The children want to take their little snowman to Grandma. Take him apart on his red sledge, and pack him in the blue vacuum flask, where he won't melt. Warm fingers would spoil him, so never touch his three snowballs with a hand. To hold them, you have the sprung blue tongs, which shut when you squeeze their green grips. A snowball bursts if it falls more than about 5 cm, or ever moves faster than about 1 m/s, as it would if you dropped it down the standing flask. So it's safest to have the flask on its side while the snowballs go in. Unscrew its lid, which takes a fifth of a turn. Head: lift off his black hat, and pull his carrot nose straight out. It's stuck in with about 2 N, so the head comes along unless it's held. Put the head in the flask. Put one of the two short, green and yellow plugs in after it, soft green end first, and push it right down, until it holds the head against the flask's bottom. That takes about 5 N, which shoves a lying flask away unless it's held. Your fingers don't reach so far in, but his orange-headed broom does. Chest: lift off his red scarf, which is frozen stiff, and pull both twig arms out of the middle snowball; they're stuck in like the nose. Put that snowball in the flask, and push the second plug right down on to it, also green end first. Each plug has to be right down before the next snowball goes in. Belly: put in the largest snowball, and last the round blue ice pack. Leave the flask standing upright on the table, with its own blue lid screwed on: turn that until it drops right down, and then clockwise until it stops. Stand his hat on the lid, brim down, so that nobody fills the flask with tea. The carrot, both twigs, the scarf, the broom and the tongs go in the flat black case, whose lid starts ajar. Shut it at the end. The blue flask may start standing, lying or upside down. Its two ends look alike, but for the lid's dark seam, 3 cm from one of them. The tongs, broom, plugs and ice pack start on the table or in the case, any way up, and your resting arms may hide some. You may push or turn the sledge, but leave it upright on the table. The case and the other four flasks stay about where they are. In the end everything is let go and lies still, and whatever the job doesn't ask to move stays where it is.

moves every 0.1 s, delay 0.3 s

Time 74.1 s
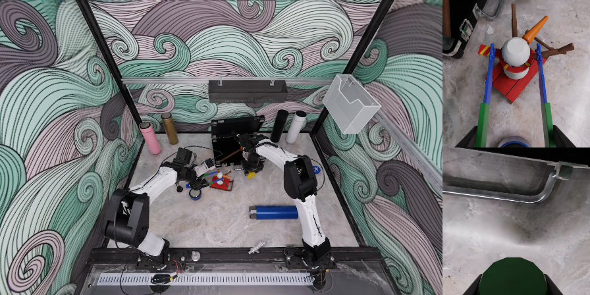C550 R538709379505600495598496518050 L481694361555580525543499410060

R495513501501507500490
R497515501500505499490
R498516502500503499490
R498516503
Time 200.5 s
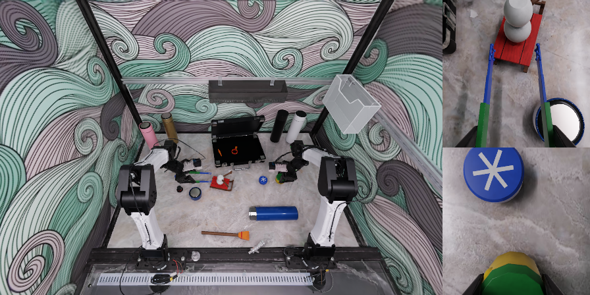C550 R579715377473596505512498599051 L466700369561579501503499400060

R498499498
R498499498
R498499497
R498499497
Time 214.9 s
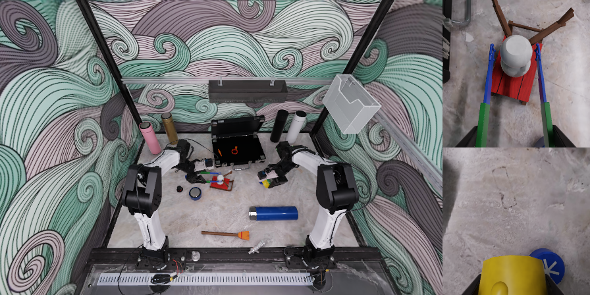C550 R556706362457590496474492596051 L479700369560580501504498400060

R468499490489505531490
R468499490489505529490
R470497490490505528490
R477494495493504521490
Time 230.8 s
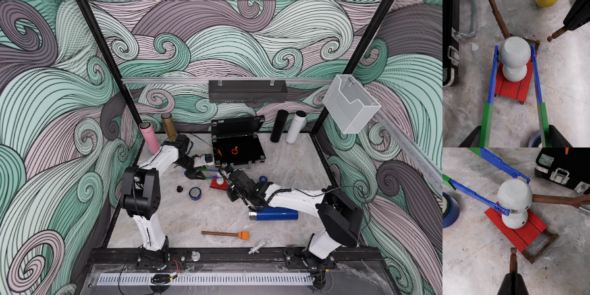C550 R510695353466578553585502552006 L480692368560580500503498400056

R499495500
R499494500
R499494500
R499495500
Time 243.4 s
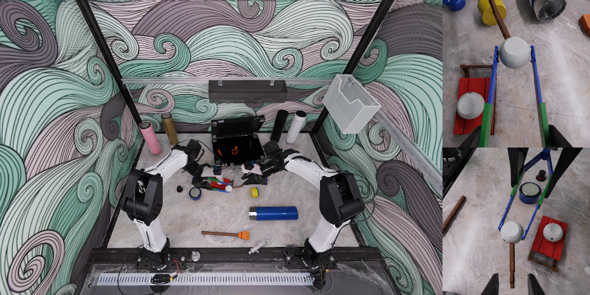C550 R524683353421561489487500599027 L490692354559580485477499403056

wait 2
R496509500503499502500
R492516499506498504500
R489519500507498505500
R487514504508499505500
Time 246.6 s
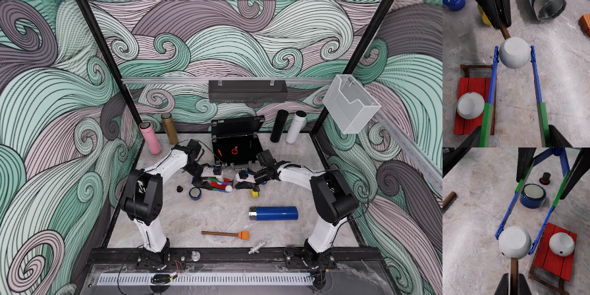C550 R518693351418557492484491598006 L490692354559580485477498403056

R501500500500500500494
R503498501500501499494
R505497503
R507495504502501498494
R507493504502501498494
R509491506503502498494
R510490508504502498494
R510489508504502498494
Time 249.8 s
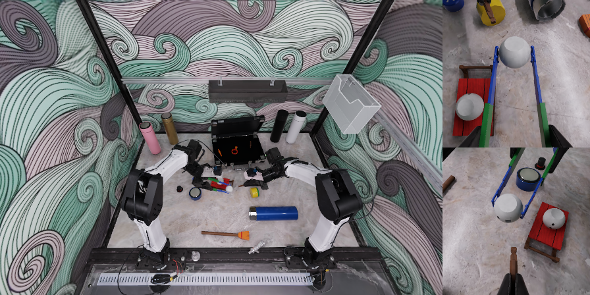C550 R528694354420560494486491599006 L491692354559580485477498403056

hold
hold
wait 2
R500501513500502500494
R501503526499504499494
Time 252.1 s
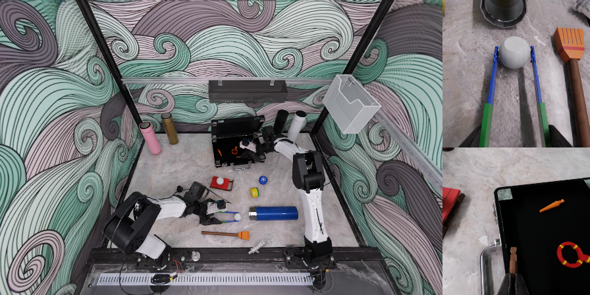C550 R528701406424564511512497599006 L502714324575566495497495400056

R507514511496504499494 L505499503503499498490
R507510508497503499494 L504500501
R508509505498502499494 L503501500
R507507504 L503501500
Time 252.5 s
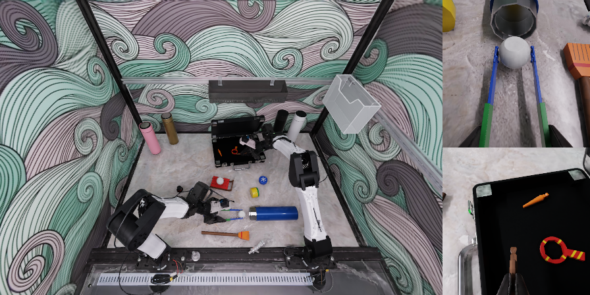C550 R529704411424564511516501599006 L505714326577564498500497400056

R507508504 L502502499
R506510504 L501503499
R506512504 L500502499
R506512504
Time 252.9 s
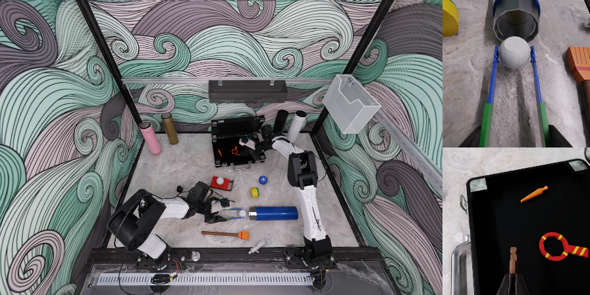C550 R529706411425565511516502599006 L505714326577563499500499400056

R507510503
R507508502
R507508502
R507507502
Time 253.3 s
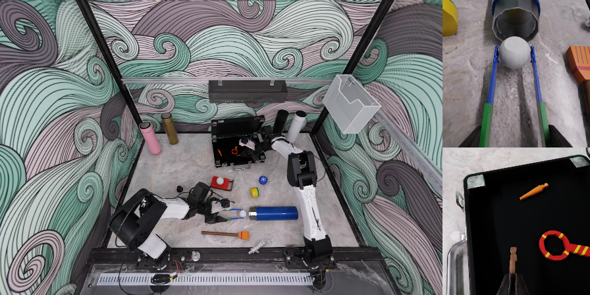C550 R529708412425565511516502599006 L506714326577563499500499400056

R507507502
R506507501
R504505500
R501502499
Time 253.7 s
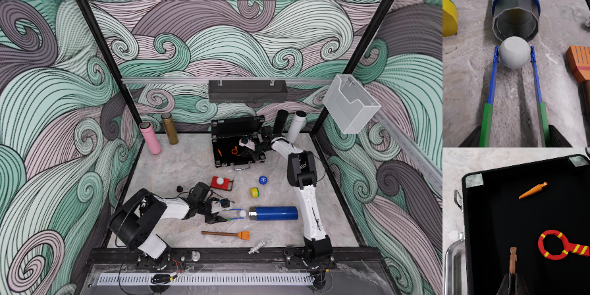C550 R530708412425565512517502599006 L506714326577563499500499400056

hold
hold
hold
L504500500
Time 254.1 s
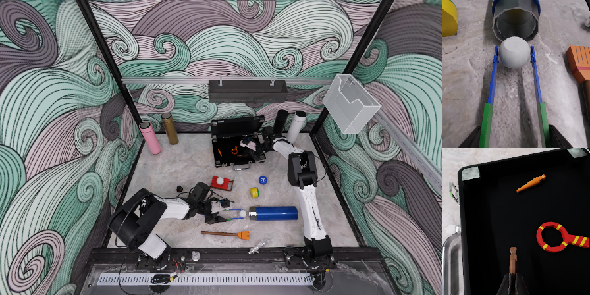C550 R531710412425565512518503598006 L506714326577563499500499400056

L508500500
L510500500
L510499503
L511496506
L513495507
L515494508
L514493509502500497490
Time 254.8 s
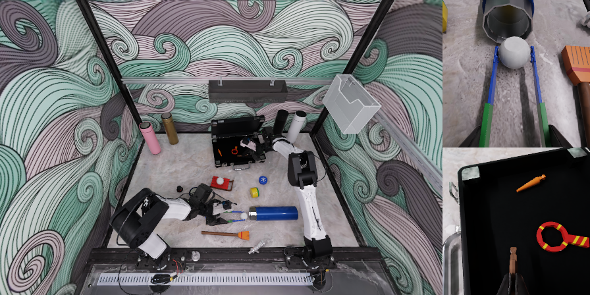C550 R531710412425565512518503598006 L507716324576565497499497400056

L511493510502500497490
L509492510502499497490
L508492508502500498490
L507493508502500498490
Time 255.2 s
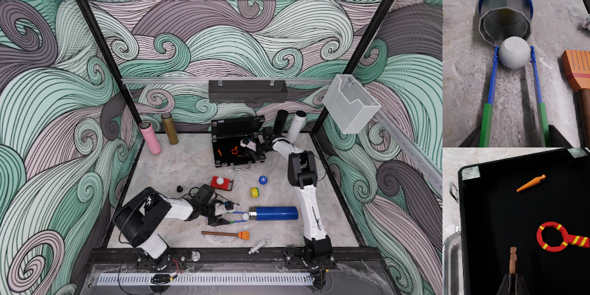C550 R531710412425565512518503598006 L509716324576565497499496400056

L507493508503500498490
L506494506
L505496505
L503497504
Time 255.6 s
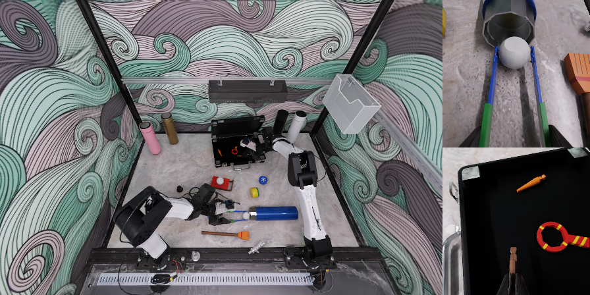C550 R531710412425565512518503598006 L510715325576564497499497400056

L502498503
L501499502
hold
hold
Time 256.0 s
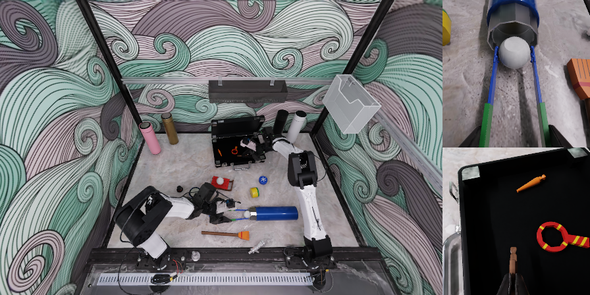C550 R531710412425565512518503598006 L511714326577564498499498400056

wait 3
L501500500
L503499500499499500490
L505499500
L506499500
L507499500
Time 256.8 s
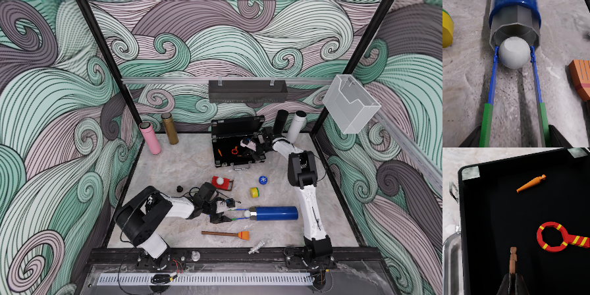C550 R531710412425565512518503598006 L511714326577564499499499400056

L508500500
L508500501
L509500501
L509500502
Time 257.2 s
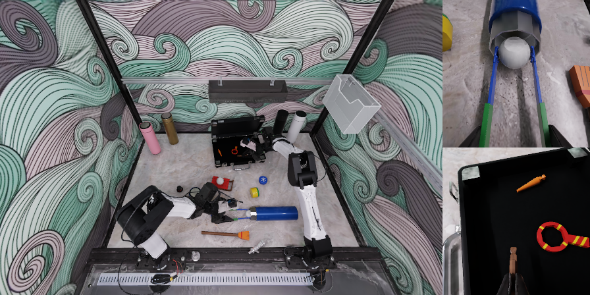C550 R531710412425565512518503598006 L514714326577564498499498400056

L508499501
L508499501
L508500501
L509500501
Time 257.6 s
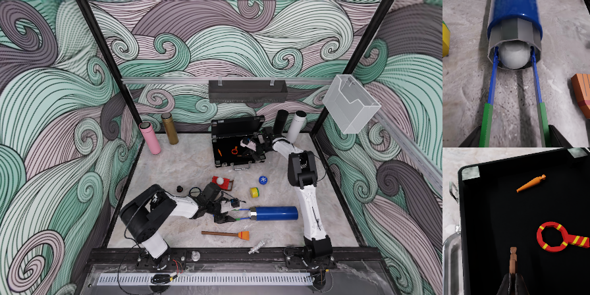C550 R531710412425565512518503598006 L517714326577564498499498400056

L508500501
L507500500
L508499500
L509500500
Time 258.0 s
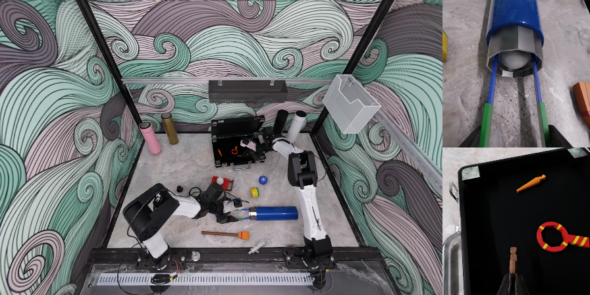C550 R531710412425565512518503598006 L519714326577564498499498400056

L507500501501500500490
L504500501
hold
hold
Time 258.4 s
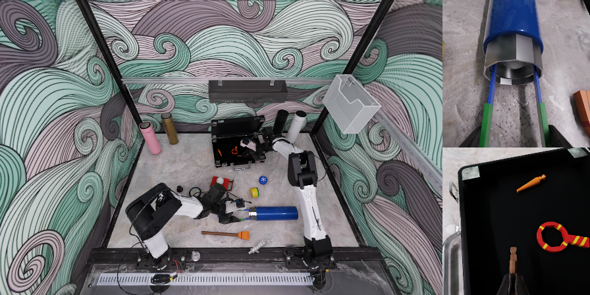C550 R531710412425565512518503598006 L522714326577564498499498400056

hold
L500500500500500499514
hold
L500500500500500500496
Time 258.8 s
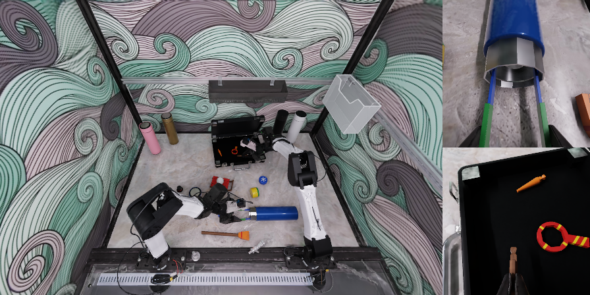C550 R531710412425565512518503598006 L522714326577564499499499400056

L499502499499500501487
L498503498499500501493
L498502498
L498502498
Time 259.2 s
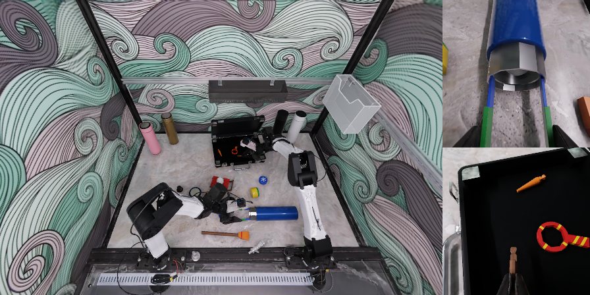C550 R531710412425565512518503598006 L523713327578563499499500400057

L498502498
L498502498
L498502498
L498502498
L498502499
L498502499
L499501499
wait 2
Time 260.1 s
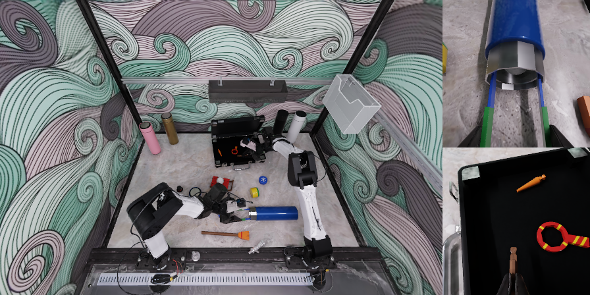C550 R531710412425565512518503598006 L522714326578563499499499400057

R500500500500500500515 L485502495498502501500
R500500500500500500515 L471503490496503501500
R500500500500500500512 L472502489496504501500
L473498490498504500500
L475496491499504499500
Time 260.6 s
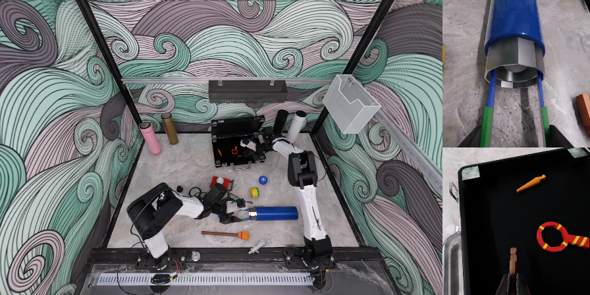C550 R531710412425565512518503598019 L519715326577564498499498400057

L468492492499504498500
L465487494499503497500
R504482495500499502500 L471476505502502497500
R508464490500497504500 L478469514504501497500
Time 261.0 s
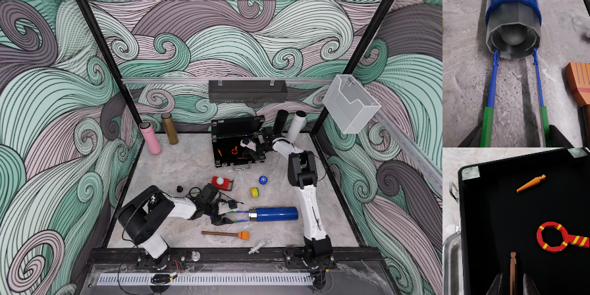C550 R531710412425565512518503598019 L510715324576565497500495400057

R516462482499497499500 L483468521503499499500
R523463478499498495500 L487467527503497500500
R524471472500498492500 L487468528502496501500
R522483467500498489500 L486469526501496502500
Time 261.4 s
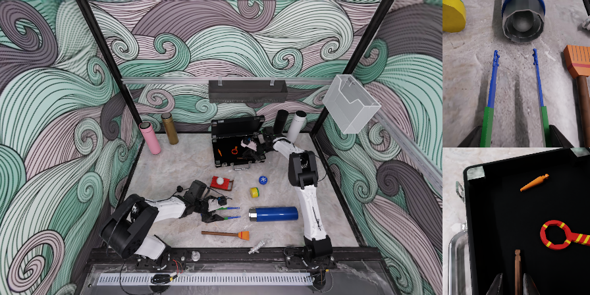C550 R533706410425566510517504599019 L501709329576565501504498400057

R520492464500499487500 L484469526501496502500
R519494466501499487500 L483469527501496502500
R517493467502499487500 L481471528501496502500
R515492468502498487500 L481473528501496502500
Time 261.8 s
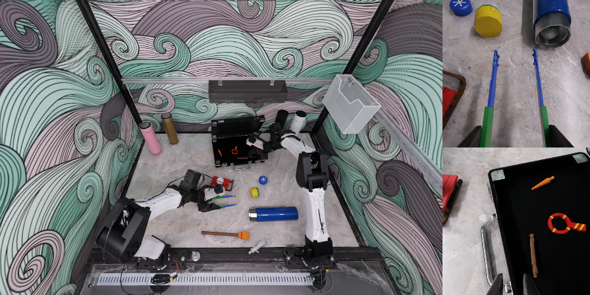C550 R540698401431571509516503599020 L496700339575566508511499401057

R516493465502498486500 L480478529501495502500
R517494463501497485500 L480483530500495503500
R518496459500497485500 L479487532500495503500
R518496459500497485500 L478488535501494503500
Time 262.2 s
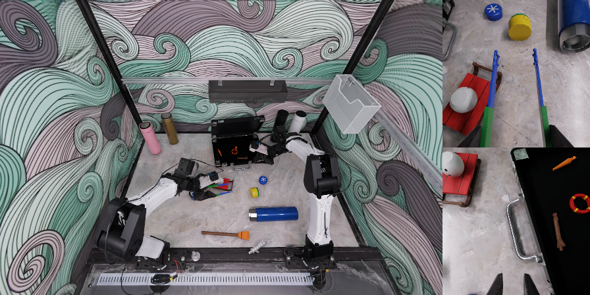C550 R546696390440579509516500599020 L490692349573567515518502402057

R518499458500497485500 L477491536501494503500
R518500459500497485500 L477493536502493504500
R518501459499497485500 L477495537502493504500
R519502459499497484500 L477496538502493504500
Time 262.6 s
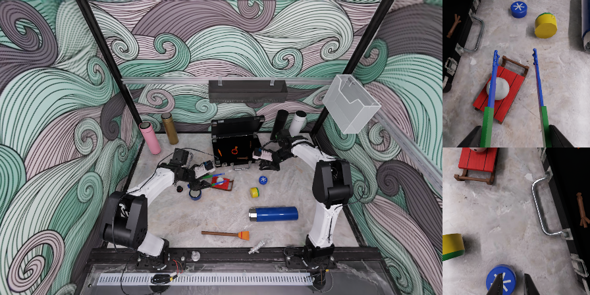C550 R551694377451587508514498599020 L484689360570569520526502403057

R520504459499497484500 L476498539502493504500
R520505458499497484500 L476500540503493504500
R521506459499497484500 L478508536503493503500
R521507459499497484500 L480516534503494503500
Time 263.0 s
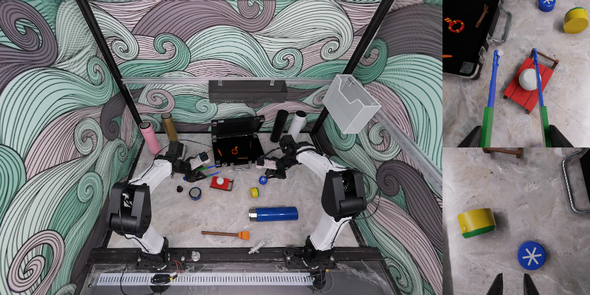C550 R557694364463593507511497599020 L477689372566571525533503406057

R521508459498497484500 L484525528503495503500
R521508459498497484500 L488529526504496502500
R522508459498497484500 L491531521506497501500
R521508461498498485500 L493534516505498501500
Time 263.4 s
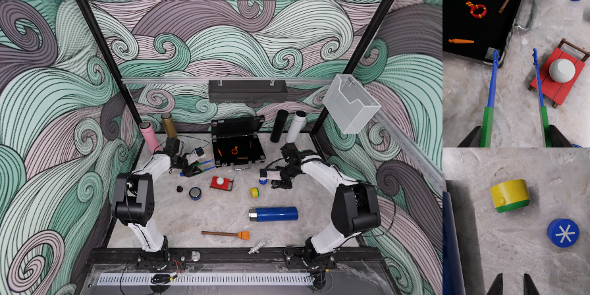C550 R563696351476597507509495600020 L471695379562573528540502408057

R517506472498499488500 L494526511504499501500
R515505476498499489500 L495521511504499501500
R513505478498500490500 L495516511505499500500
R512506476498500490500 L495517509504499500500
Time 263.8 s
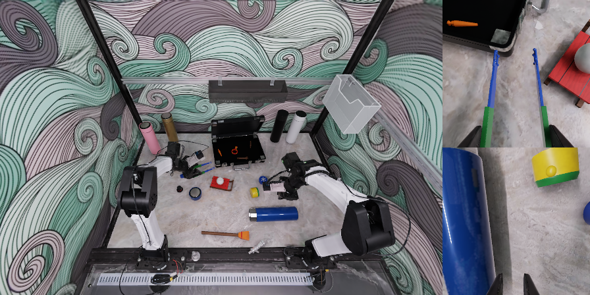C550 R568698339489599506505495600020 L470707382560574530541503409057

R511504478498500491500 L495518507503499500500
R509503485498500493500 L496512506
R508503488497501494500 L496508506
R507503489497501495500 L496507506
